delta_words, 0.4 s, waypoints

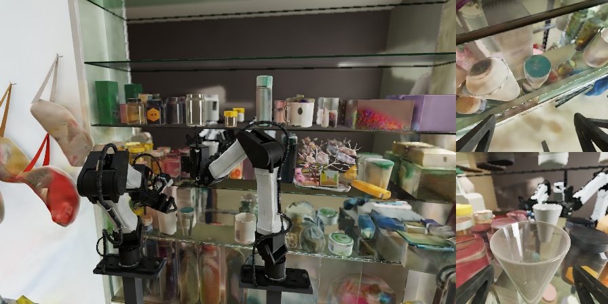R -127 261 1030, -10 -1 100, 100 1 10, 94. L -261 443 959, 41 63 66, 85 1 -53, 94. Camera 637, 0 21 98, 100 0 0

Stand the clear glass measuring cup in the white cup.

R left 4 away 21 ccw 1
